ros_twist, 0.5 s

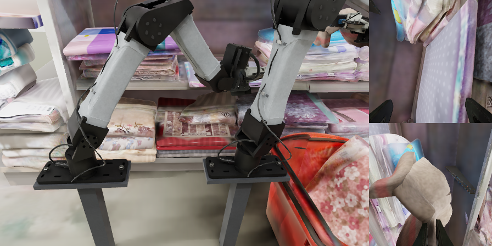R 274 -551 224, 99 0 -12, 12 -2 99, 12. L 353 -277 34, 86 -48 -18, -30 -18 -94, 92. Camera -415 3 319, 84 -8 -54, -8 -100 3

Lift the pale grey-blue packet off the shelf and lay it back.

right_twist: {linear: {x: 0.000, y: 0.000, z: 0.000}, angular: {x: 0.00, y: 0.00, z: 0.00}}
right_gripper: {position: 0.000}
left_twist: {linear: {x: 0.023, y: 0.011, z: -0.018}, angular: {x: 0.24, y: -0.45, z: 0.21}}
left_gripper: {position: 0.045}
